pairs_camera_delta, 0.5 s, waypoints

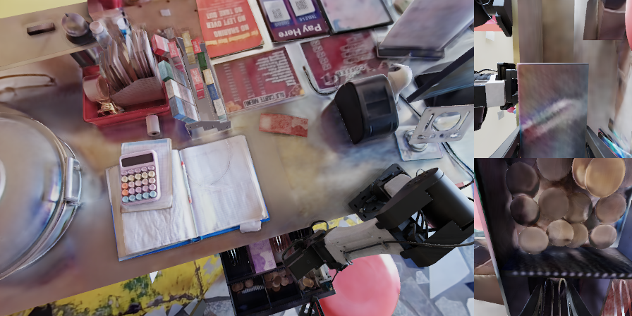R 217 283 810, 4 33 94, -96 28 -6, 27. L 230 432 784, 7 -95 32, 1 32 95, 60. Camera 910, -1 -30 -95

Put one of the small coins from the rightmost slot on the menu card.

R: position x=-1 y=+19 z=+29 rotation rx=-1.8 ry=-1.1 rz=+1.0 grip=-1 | L: grip=-6
